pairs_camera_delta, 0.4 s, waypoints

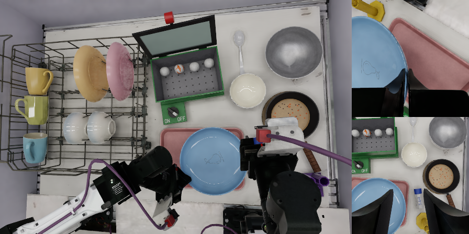R 176 45 490, 4 -76 65, 98 -11 -18, 46. L 33 192 694, 75 45 49, -66 57 48, 3. Camera 876, -19 -8 -98

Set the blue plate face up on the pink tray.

R: position x=+0 y=+0 z=+0 rotation rx=-0.1 ry=+0.0 rz=+0.0 | L: position x=+13 y=+5 z=+46 rotation rx=+4.4 ry=+2.1 rz=+0.7 grip=-3
